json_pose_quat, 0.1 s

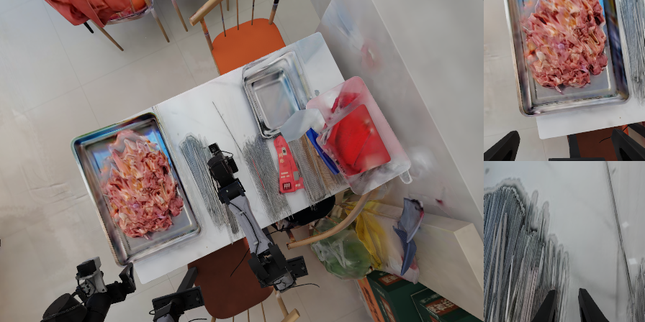R 534 -111 67, 55 6 -83, 14 -99 2, 23. L 275 271 314, 44 -1 -90, -1 -100 1, 92. Camera 454 -176 1031, 5 -2 -100, -27 -96 0
{"right": {"position": [0.534, -0.111, 0.067], "rotation": [0.012, -0.955, -0.069, -0.289], "gripper": 0.023}, "left": {"position": [0.275, 0.271, 0.314], "rotation": [0.005, 0.974, -0.004, 0.228], "gripper": 0.092}}

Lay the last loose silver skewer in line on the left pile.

{"right": {"position": [0.562, -0.133, 0.070], "rotation": [0.034, -0.953, -0.107, -0.280], "gripper": 0.024}}
